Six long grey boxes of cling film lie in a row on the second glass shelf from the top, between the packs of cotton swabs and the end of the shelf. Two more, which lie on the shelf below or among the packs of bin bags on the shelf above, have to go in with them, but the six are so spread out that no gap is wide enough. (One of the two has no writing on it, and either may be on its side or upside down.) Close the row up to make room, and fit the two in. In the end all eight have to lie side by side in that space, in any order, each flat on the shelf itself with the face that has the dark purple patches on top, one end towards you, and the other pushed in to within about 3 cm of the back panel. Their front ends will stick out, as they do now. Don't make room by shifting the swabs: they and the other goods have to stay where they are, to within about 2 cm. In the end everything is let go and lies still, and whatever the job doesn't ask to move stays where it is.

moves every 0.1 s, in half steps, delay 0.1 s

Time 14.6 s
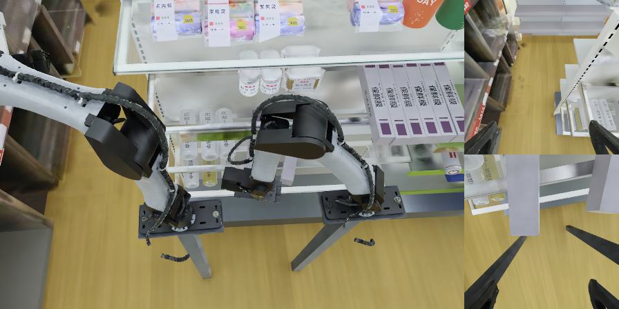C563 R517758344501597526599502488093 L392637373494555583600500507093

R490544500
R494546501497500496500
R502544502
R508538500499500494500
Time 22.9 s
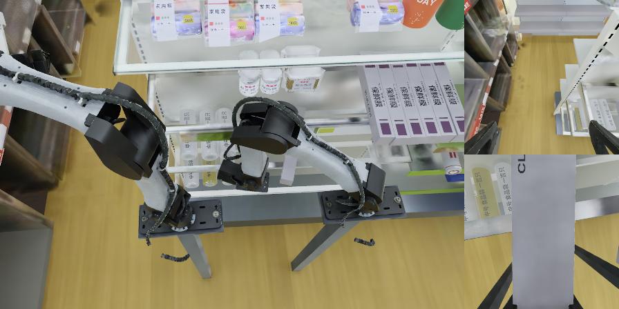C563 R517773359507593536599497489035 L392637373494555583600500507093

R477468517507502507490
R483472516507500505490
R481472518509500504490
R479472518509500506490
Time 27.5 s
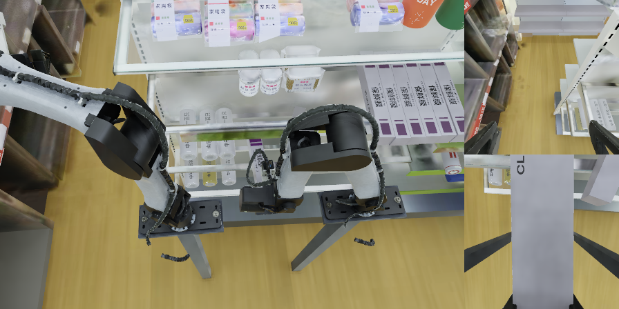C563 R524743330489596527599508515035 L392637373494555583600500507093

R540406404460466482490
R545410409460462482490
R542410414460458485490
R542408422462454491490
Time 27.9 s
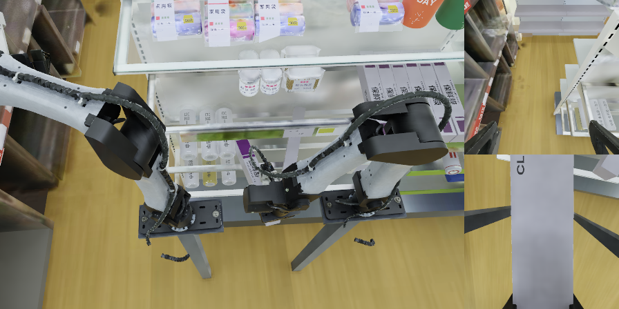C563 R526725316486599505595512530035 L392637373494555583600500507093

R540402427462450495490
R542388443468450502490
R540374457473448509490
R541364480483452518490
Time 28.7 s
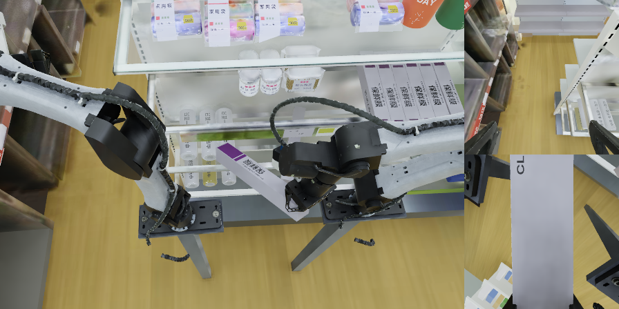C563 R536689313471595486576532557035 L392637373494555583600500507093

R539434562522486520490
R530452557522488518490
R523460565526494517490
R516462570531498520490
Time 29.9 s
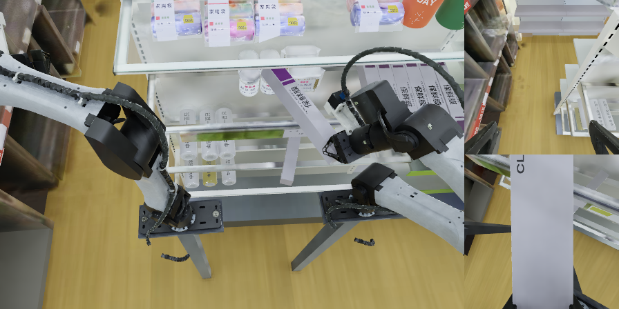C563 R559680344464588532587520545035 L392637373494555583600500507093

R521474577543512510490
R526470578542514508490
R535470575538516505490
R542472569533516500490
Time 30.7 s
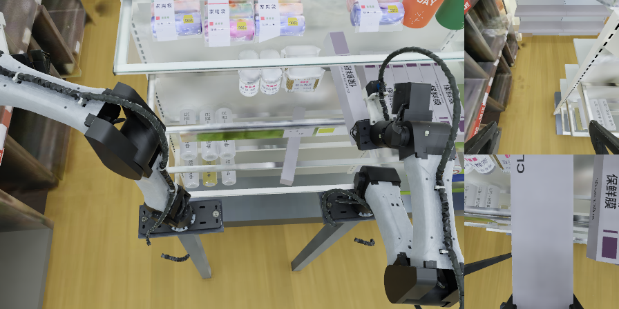C563 R578682355486584553599506516035 L392637373494555583600500507093

R536474538513504495490
R525470534513496495490
R529468533513500495490
R525466534516498497490
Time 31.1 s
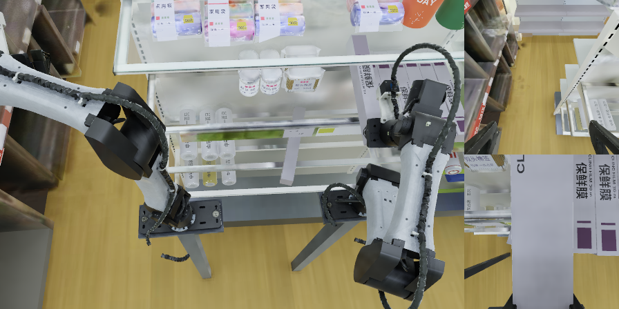C563 R587684355497587549600502502035 L392637373494555583600500507093

R519462533518496496490
R509462535518492498490
R500464533516490501490
R495470527515488501490
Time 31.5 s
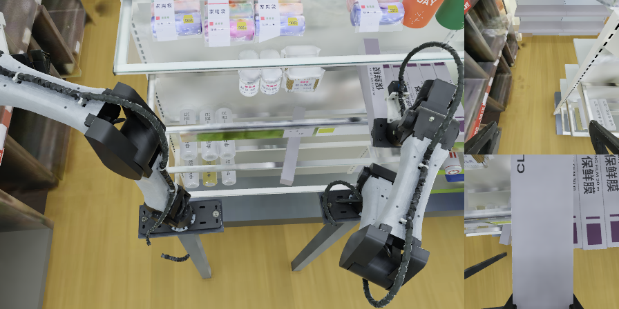C563 R590684354501588548600500499035 L392637373494555583600500507093

R493474524513490502490
R494478520513492502490
R494480520511494502490
R494480522513494502490
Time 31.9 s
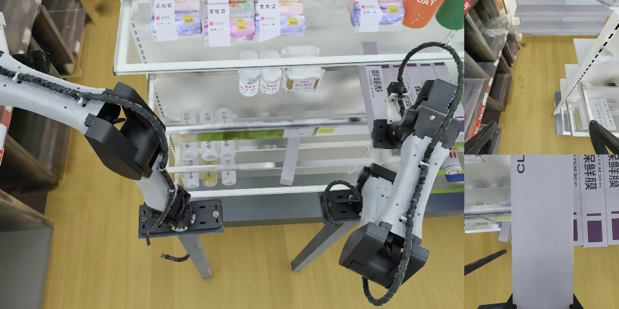C563 R590684353501589545600499500035 L392637373494555583600500507093

R493478524515492503490
R493476528517492503490
R492476530517492503490
R492474530517492505490
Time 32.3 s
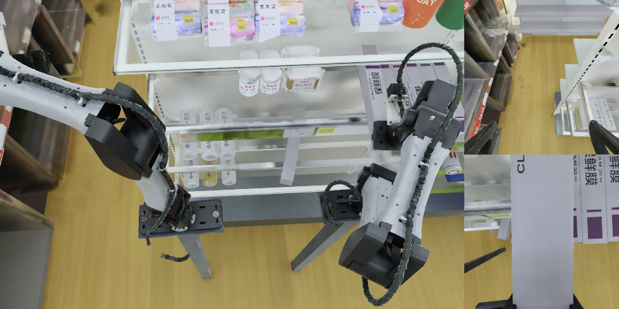C563 R591685352502590544600498499035 L392637373494555583600500507093

R492474530517492505490
R492474530517492505490
R492474530517492505490
R492474532517492505490
R492474532519492504490
R492474532519492504490
R490474533519492504490
R490474533519492504490
R490474533519492504490
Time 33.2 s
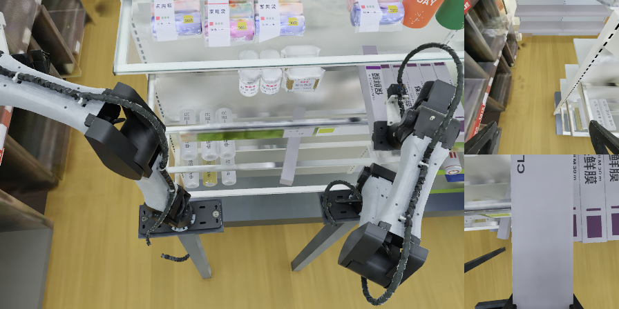C563 R591685352502590543600498499035 L392637373494555583600500507093

R500500500500500500490
hold
hold
R495492515509496502490
R494488524513496504490
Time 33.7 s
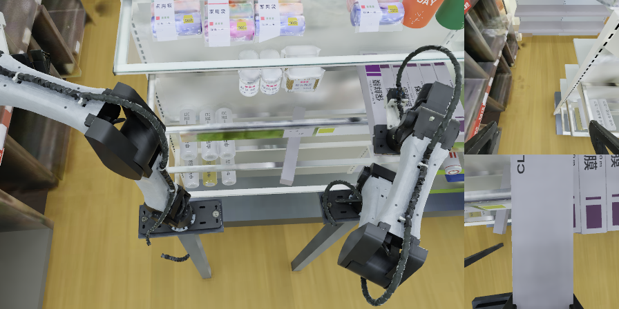C563 R592686349504592539600496497035 L392637373494555583600500507093

R494486524513496504490
R494488524513496504490
R494486524513496504490
R489486539516492507490
R482484554518488509490
R479484569522486510490
R477484578525488511490
R481492579523492512490
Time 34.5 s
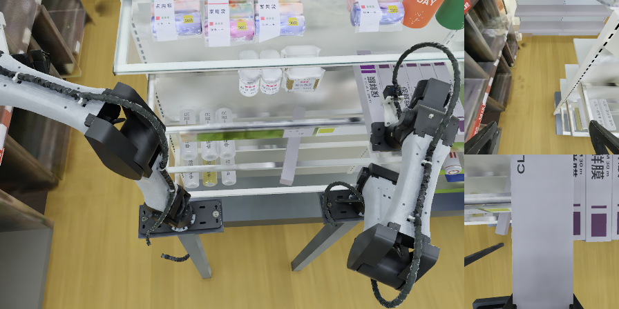C563 R590687352502592540600497502035 L392637373494555583600500507093

R483498579522492510490
R486510572520494508490
R489516567520494506490
R492518563520498506490
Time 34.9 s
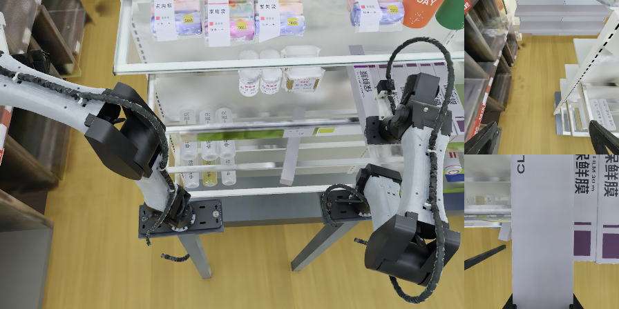C563 R588691359498591541600500506035 L392637373494555583600500507093

R494520564519500504490
R496520562519502504490
R496520562519502502490
R497506556519502502490
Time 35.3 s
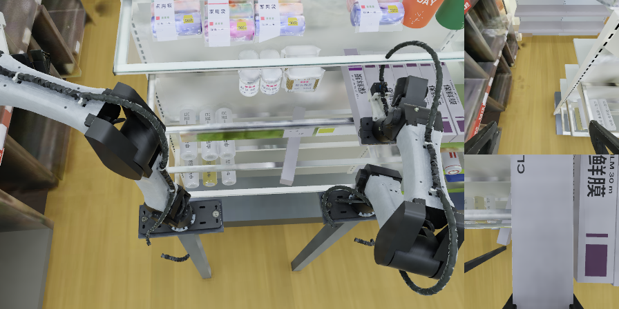C563 R588697362497591541600501505035 L392637373494555583600500507093

R499502555519502502490
R498502551519504504490
R498506549517504505490
R494500542517502505490
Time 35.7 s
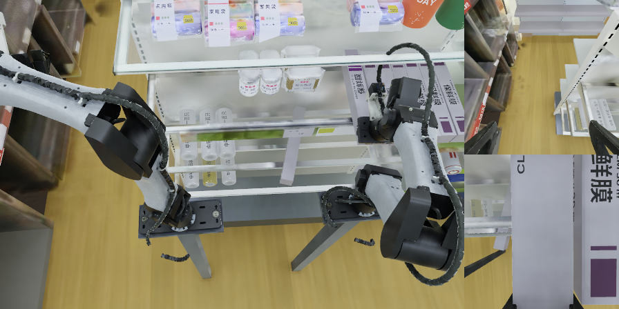C563 R588702365499591541600500502035 L392637373494555583600500507093

R494496542517500503490
R494494542515500503490
R494498540515500503490
R494500540513500504490
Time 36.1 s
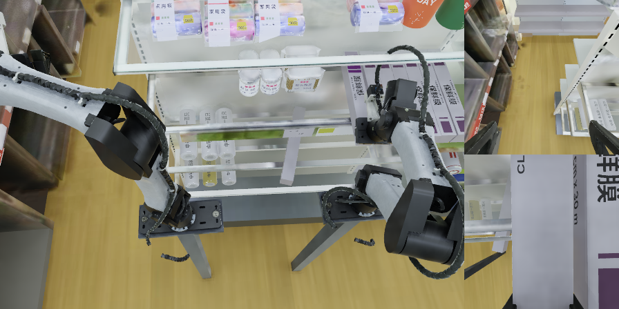C563 R588704366499591541600500501035 L392637373494555583600500507093

R493502538513500504490
R493498536513498504490
R492494532513498504490
R491492528511498504490
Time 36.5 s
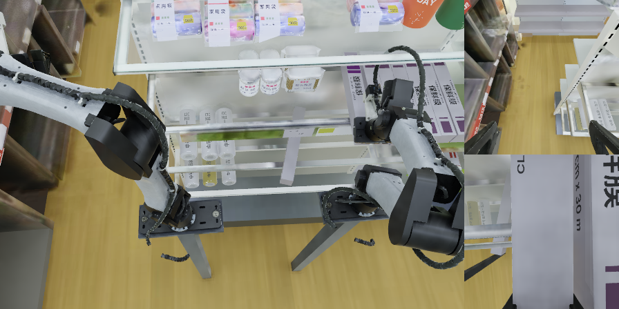C563 R588706368500591541600500500035 L392637373494555583600500507093

R491490526511498506490
R491490526511498506490
R493490524511498506490
R493490524511498506490
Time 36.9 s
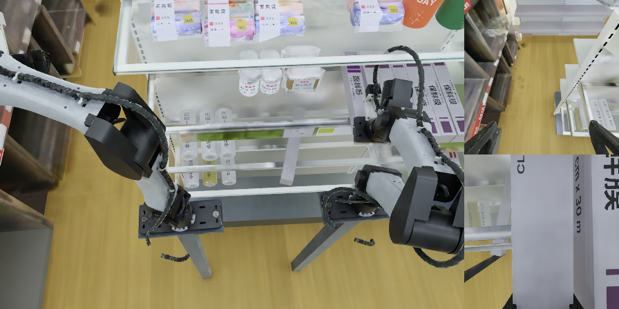C563 R588707368500591541600500500035 L392637373494555583600500507093

R493490524511498504490
R491488524511496504490
R491490524511498506490
R493488524511498506490
R493490524511498504490
R493490524511498504490
R493488524511498506490
R493488524511498506514 L513526495496498499494
R493488524511498506513 L528552488489496496494
R491488524511496504512 L526550487489496496500
R489486514507496505500 L528546486488494500500
R489482504505498505500 L530548486489494504500
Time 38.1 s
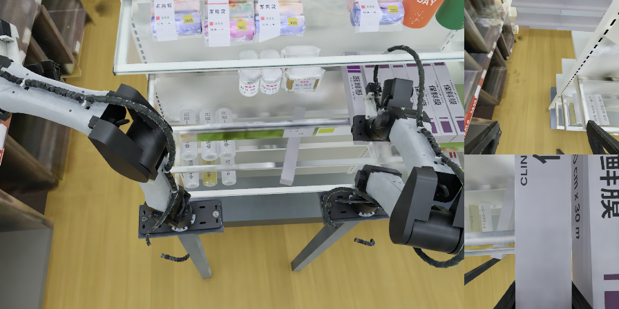C563 R588706370500590544600500500047 L395645371496559581600495508088

R489478496503498505500 L539566482486494503500
R489482494 L526548487489494504500
R487478488497498507500 L522546487489494504500
R488476482495498507500 L524552485487494505500
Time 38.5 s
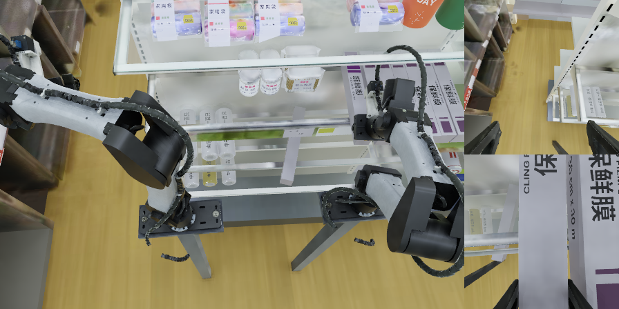C563 R588703369500588547600500500047 L402655368496564577599494510088

R489470478493498507500 L535568481484492501500
R488474480495498507500 L526550485488492502500
R487480478493496507500 L524548485489492504500
R487482476491496508500 L526552485489492504500
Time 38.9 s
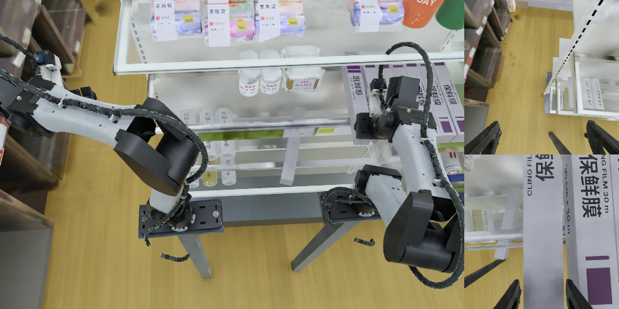C563 R588699367500588548600500500047 L409665366496570572599493512088

R487478476491496508500 L537566482484494503500
R488480482495496507500 L528550486488494502500
R488480482495494507500 L526548487489494504500
R487480478493494507500 L530552486489492504500
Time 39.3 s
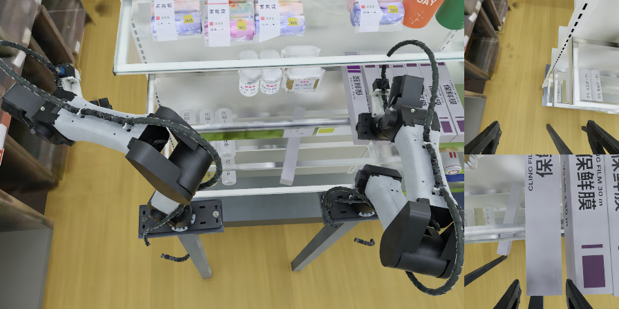C563 R588696365500589546600501499047 L415674364497574567599492514088

R487474478495494507500 L542564484486492503500
R487476484497494507500 L530548486489494504500
R487480486495492507500 L528544488489494504500
R489480488494492509500 L535546491489494504500
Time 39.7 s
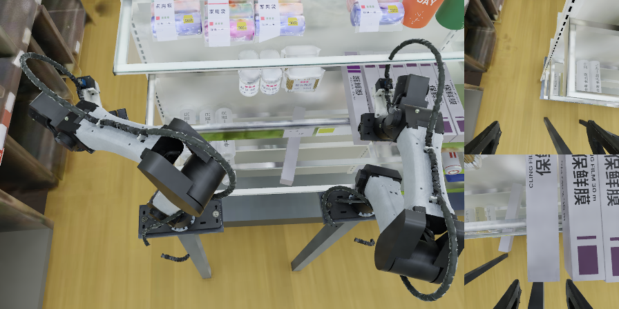C563 R588693363499589546600501499047 L423683361497578562599492515088

R490476490494490509500 L551556488487494505500
R488482490496490509500 L536544489489492504500
R486494489496488509500 L537536493489492504500
R487502488498486509500 L542534496489494506500
